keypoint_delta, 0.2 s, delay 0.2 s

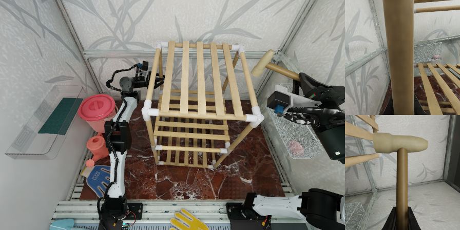R 319 248 315, -4 -11 99, 12 -99 -11, 15. L -37 503 642, 99 -14 3, 5 11 -99, 16. Camera 893, 0 78 63, 100 -1 0

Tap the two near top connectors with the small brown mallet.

R500500500502486498499514501 L508533519499490530499499499
